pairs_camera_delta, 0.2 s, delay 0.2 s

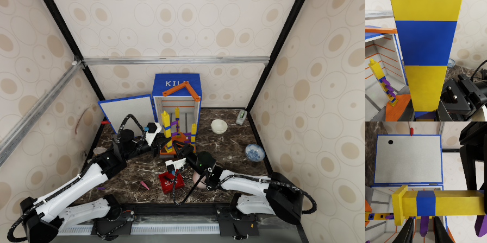R -34 111 744, -70 -55 45, 1 -63 -77, 25. L -68 71 679, 84 -29 46, 52 66 -54, 22. Camera 907, 0 -64 -77

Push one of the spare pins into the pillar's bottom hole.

R: position x=+34 y=+28 z=-4 rotation rx=-7.6 ry=-2.6 rz=+3.2 grip=+1 | L: position x=-9 y=+1 z=+30 rotation rx=+1.5 ry=+2.6 rz=+5.9 grip=-22
